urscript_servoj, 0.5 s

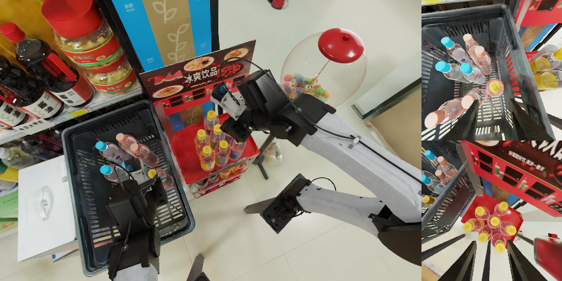R joints 1 67 58 -47 -7 -10, 302 -205 315, 57 13 -82, 22 -98 0, 50. L joints -24 78 44 -12 1 1, 339 78 247, 64 -30 -71, -42 -91 0, 51. Camera 140 3 830, 28 -24 -93, -66 -75 0
servoj([0.0153, 1.1611, 1.0112, -0.8154, -0.1141, -0.1696]) # right
rq_move(117) # right
servoj([-0.4163, 1.3535, 0.7679, -0.2019, 0.0163, 0.0136]) # left
rq_move(114) # left

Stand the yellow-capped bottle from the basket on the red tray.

servoj([-0.3027, 1.0422, 1.0331, -1.0025, -0.2875, -0.4253]) # right
rq_move(116) # right
servoj([-0.4267, 1.4062, 0.7472, -0.1535, 0.0013, 0.0005]) # left
rq_move(116) # left
